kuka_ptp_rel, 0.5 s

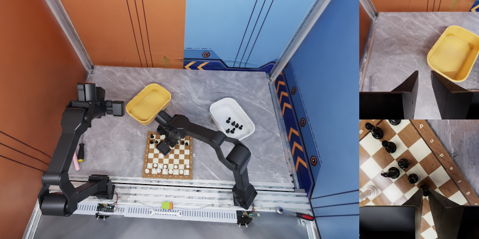R joints 53 115 83 -49 0 0, 250 21 41, 10 14 -99, 79 -61 0, 5. L joints 0 68 67 -47 0 0, 327 304 235, 67 0 -75, 0 -100 0, 17. Camera -105 -19 940, 47 1 -88, 5 -100 1

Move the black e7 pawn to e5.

R: PTP_REL {A1 6.38, A2 -5.76, A3 -3.15, A4 -3.51, A5 3.04, A6 19.96}
R: GRIP(0.0)
